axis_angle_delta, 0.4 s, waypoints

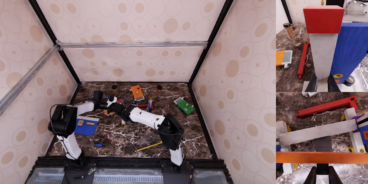R 285 -27 107, 46 -15 -88, -20 -98 6, 20. L 356 79 133, 3 -96 -26, -100 -3 0, 20. Camera -121 -72 885, 64 2 -77, 2 -100 -1

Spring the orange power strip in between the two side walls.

right position: 0.7 -0.4 -0.2; rotation: 0.30 -0.05 0.95 6.2; gripper: 0.0
left position: 0.1 0.1 0.0; rotation: -0.77 0.09 -0.63 0.3; gripper: 0.0
